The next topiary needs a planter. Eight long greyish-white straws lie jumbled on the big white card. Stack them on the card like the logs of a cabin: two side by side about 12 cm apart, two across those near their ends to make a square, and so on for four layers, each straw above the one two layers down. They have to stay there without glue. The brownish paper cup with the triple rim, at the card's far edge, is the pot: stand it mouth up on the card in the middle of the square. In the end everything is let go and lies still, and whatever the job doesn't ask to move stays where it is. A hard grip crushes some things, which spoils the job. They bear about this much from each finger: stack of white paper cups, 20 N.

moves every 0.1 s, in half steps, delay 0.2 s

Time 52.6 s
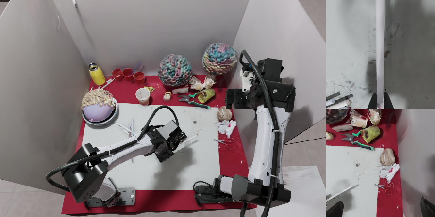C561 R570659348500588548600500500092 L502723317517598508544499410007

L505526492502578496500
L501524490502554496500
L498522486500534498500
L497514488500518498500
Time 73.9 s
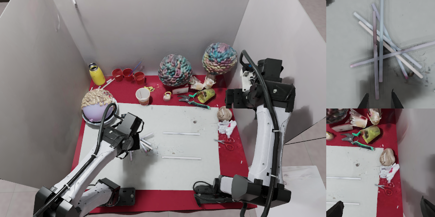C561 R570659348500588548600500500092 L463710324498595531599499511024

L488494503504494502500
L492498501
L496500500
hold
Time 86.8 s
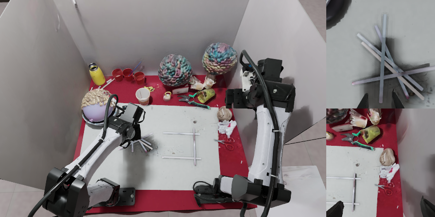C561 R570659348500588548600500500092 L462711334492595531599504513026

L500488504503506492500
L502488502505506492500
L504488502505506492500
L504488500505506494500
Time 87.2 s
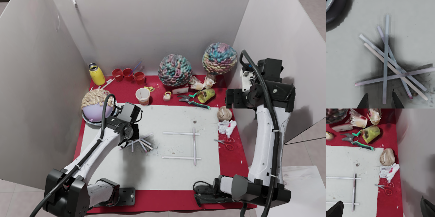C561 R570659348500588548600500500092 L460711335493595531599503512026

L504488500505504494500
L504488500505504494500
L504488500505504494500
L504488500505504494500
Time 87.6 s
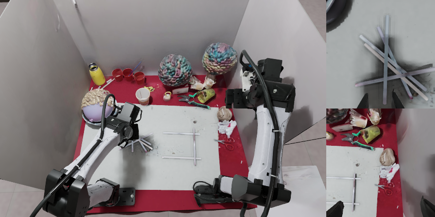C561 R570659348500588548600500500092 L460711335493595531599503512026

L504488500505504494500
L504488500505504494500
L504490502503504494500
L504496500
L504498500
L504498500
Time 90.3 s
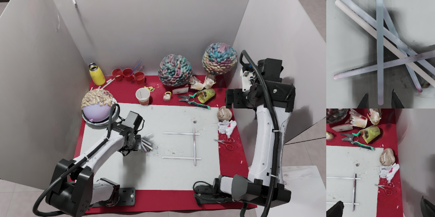C561 R570659348500588548600500500092 L463726324499599513600500508026

L499514492494498501500
L499512492494498501500
L499512492494498501500
L499512492494498503500
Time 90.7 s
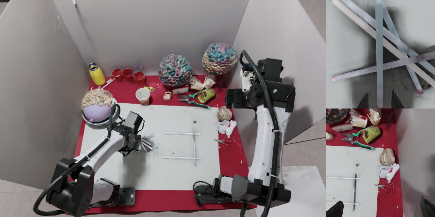C561 R570659348500588548600500500092 L463726324500599512600499508026

L499512492494498503500
L499510492494498503500
L499510492496496502500
L499510494496496502500
L499510492494496501500
L499508494496496502500
L499508494496498502500
L499508494
L499508494496498502500
L499508494496498502500
L499508494496498502500
L499508494
L501506494
L500504496
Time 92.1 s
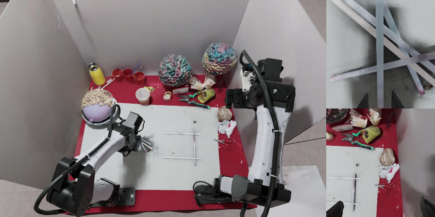C561 R570659348500588548600500500092 L463727324499599511600500508026

hold
hold
L500502500498498502480
L500502500498498502480
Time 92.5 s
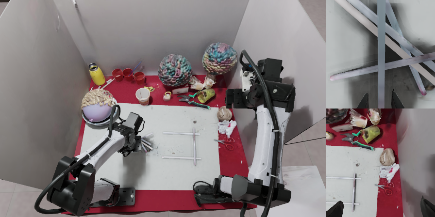C561 R570659348500588548600500500092 L463728323499599510600500509026

L500500500500498500494
hold
hold
hold
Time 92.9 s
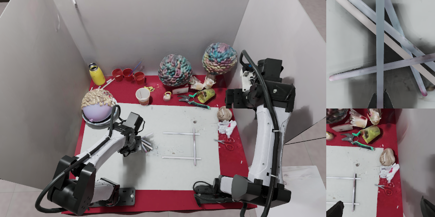C561 R570659348500588548600500500092 L463728323499600510600500510007

L502492502
L502484504
L503470508
L506454515
L526428515506502499500
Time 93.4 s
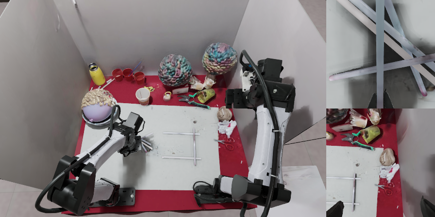C561 R570659348500588548600500500092 L463728323498600509599501510007

L545410511510504497500
L589422496517508496500
L619444481521508494500
L634472469519504496500
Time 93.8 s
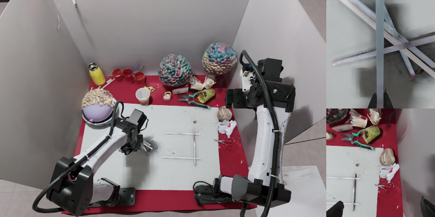C561 R570659348500588548600500500092 L467720321498600507600502506007

L633488466518498500505
L624510472518496502500
L621520481520494498500
L589526494518494498500
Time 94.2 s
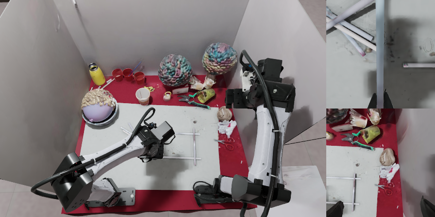C561 R570659348500588548600500500092 L490718312500599512600501494007

L564530503516494498500
L535526512514494500500
L519524512512496501500
L505518511508498503500
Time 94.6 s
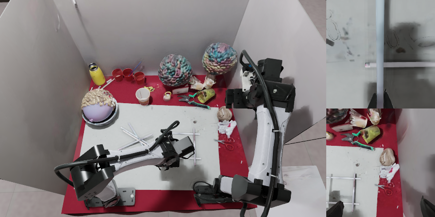C561 R570659348500588548600500500092 L504725308501599517600500494007

L497518508506500505500
L495514508506500505500
L495512508506500505500
L493508507506500505500
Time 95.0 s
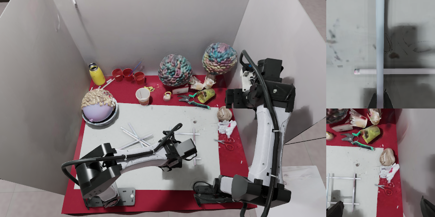C561 R570659348500588548600500500092 L506728309502598519600499495007

L495508506506500505500
L495504508506500503500
L495504508506500503500
L495502506506500505500
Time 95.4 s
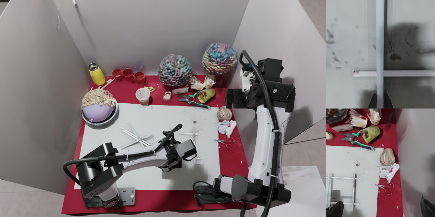C561 R570659348500588548600500500092 L506729309502598519600499495007

L497500508506500505500
L497498508506500503500
L497498508506500503500
L497498508506500503500
L497498508506500503500
L497498508506500503500
L497498506
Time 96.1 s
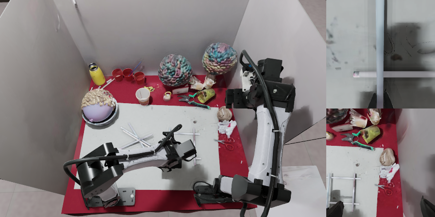C561 R570659348500588548600500500092 L506730309502598519600499495007

hold
hold
hold
hold
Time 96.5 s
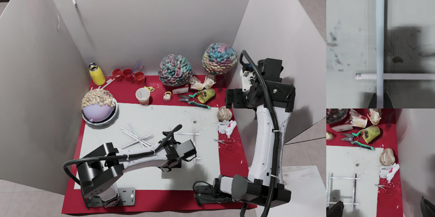C561 R570659348500588548600500500092 L505729310501598521600500496007

hold
L500504500
L500510500
L500512498
L498514498
L498512498500500502536
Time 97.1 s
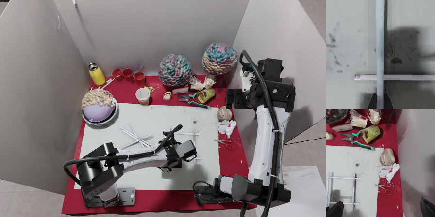C561 R570659348500588548600500500092 L506730310501598522600500496007

L498508498500500502536
L498506498498500502518
L498504500
L498504500
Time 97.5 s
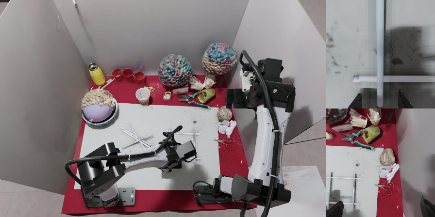C561 R570659348500588548600500500092 L506731310501598522600500495042

L498504500
L500498500
L502492502
L504480502
L509466507
L515438512502510496500
L517414514505520492500
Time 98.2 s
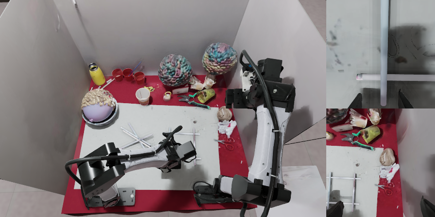C561 R570659348500588548600500500092 L504730309499598521600502495042

L483400526507544489500
L455396539508564485500
L420418549508578487490
L399450543505590494490
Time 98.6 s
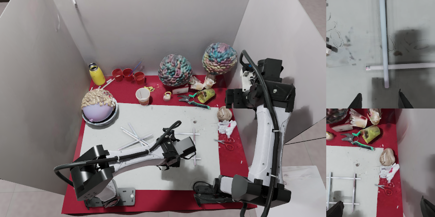C561 R570659348500588548600500500092 L503722310499598522599503489042

L389480536504598500488
L398490533504606498493
L406496530504608496500
L416498529505610494500
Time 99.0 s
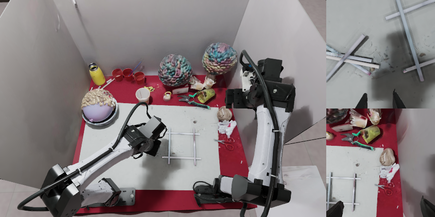C561 R570659348500588548600500500092 L483711322512596525590500457027

L437498521505600491500
L458496517505590489500
L480490516508574487500
L492482521510558485500
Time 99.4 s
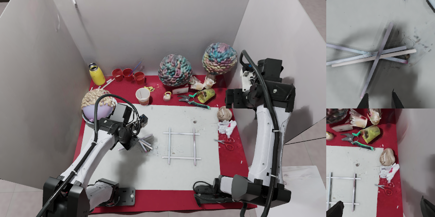C561 R570659348500588548600500500092 L465712328519597517567500426026

L500476522512542485500
L502476520510532487500
L506478517510522487500
L508478517509514489500
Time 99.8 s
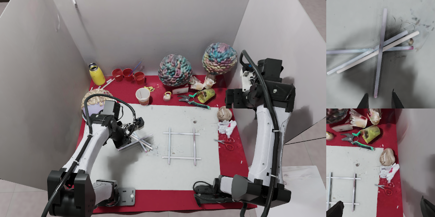C561 R570659348500588548600500500092 L460713329525596512548498412026

L508478515507510489500
L508480515505506489500
L508480515505506489500
L511480513505504489500
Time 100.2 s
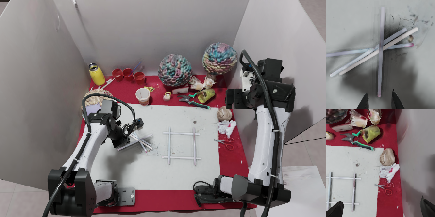C561 R570659348500588548600500500092 L460713330526596511543499410026

L513478513505504489500
L513478511505504489500
L513478513505504489500
L511478511505504489500
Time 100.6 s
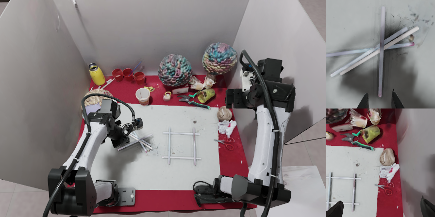C561 R570659348500588548600500500092 L459713330526596511542499409026

L511478511505504489500
L511480511505504489500
L513478511505504489500
L513480511505504491500
L513480511505504491500
L513480511505504491500
L513480511505504491500
L513480511505504491500
L511482509505502491500
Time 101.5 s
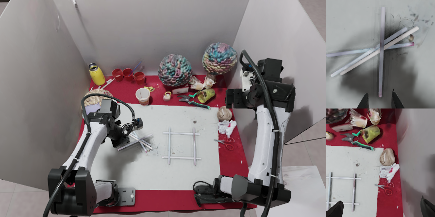C561 R570659348500588548600500500092 L459713330526596511542499409026

L508490505503502492500
L504494502
L502494502
L500496502
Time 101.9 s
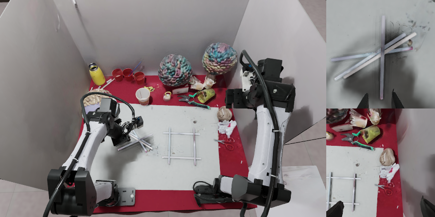C561 R570659348500588548600500500092 L461711331530595513541499409026

L500496502
L500496502
L500496502
L500496502
L498496502
L498496502
hold
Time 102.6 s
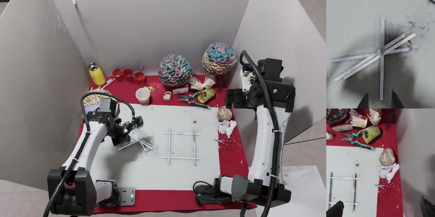C561 R570659348500588548600500500092 L461711331531594513540499409026

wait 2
L502518500500500502500
L504536498498500504500
L507566495495502509500
L508594481489502513500
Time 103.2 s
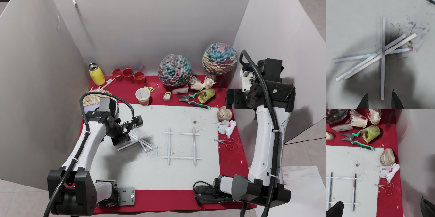C561 R570659348500588548600500500092 L461711333531594514540501409026

L507594477486500515500
L502582478486496515500
L500564484489494511500
L500554484491494509500
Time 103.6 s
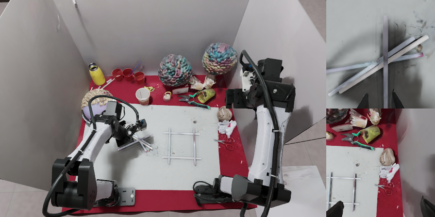C561 R570659348500588548600500500092 L463721334529595513537502407026

L498542484493496507500
L498538482493496507500
L496532481493496507500
L496530481493496507500
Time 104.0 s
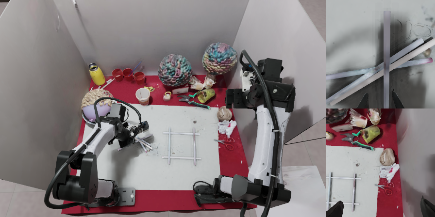C561 R570659348500588548600500500092 L464726334527595512538501408026

L496528481493496505500
L496528481493496505500
L496526481493496505500
L496524481493498505500
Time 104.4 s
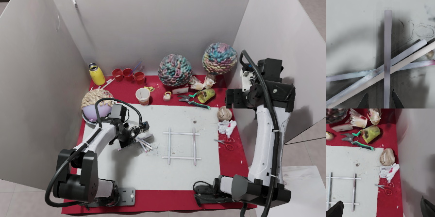C561 R570659348500588548600500500092 L464727334527596512538501408026

L496522481493498505500
L496522481493498505500
L496522481493498505500
L496522481493498505500
L496522481493498505500
L496518485495498506500
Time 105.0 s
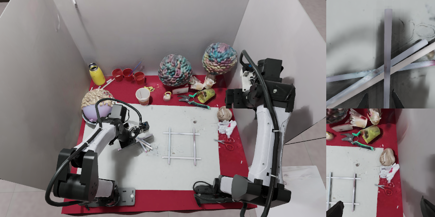C561 R570659348500588548600500500092 L464728334527596512539501408026

L497510492
L496504498
hold
hold
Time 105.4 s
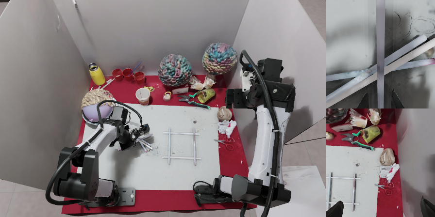C561 R570659348500588548600500500092 L464730332525596510539499408026

L498502498500498500480
L498502498500498500480
L498502498500498500494
hold
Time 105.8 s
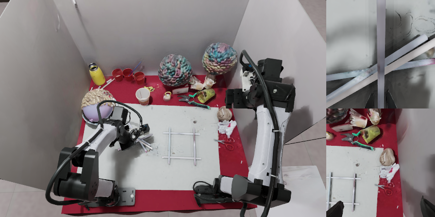C561 R570659348500588548600500500092 L464730332525596510539499408010

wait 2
L500494500
L500488502
L501472506
L503456510
L521428512504506502500
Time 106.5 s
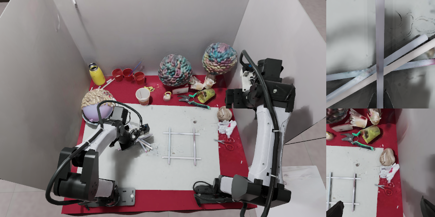C561 R570659348500588548600500500092 L464730332525596509540499408007

L540402517510512501500
L582406503514520502500
L612424486512526503500
L632450470508526505500
